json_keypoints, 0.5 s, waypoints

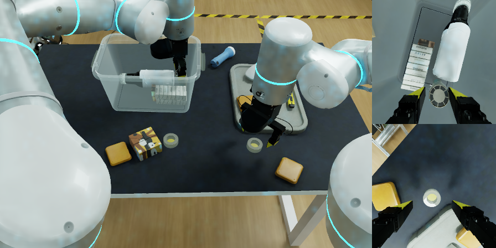R 631 -195 51, 0 0 -100, 71 70 0, 81. L 897 37 79, 9 -1 -100, 98 20 9, 46. Camera 53 44 795, 65 -2 -76, -2 -100 1
{"right": {"points": [630.9, -195.0, 170.9, 595.2, -230.3, 50.7, 667.4, -159.1, 51.1]}, "left": {"points": [886.1, 38.6, 198.6, 928.9, 44.0, 81.9, 864.8, 30.9, 76.2]}}

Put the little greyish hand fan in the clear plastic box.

{"right": {"points": [630.9, -194.9, 170.9, 594.8, -230.5, 50.7, 667.6, -158.8, 51.1]}, "left": {"points": [884.6, 39.4, 215.3, 945.5, 48.9, 100.4, 845.8, 28.4, 91.2]}}
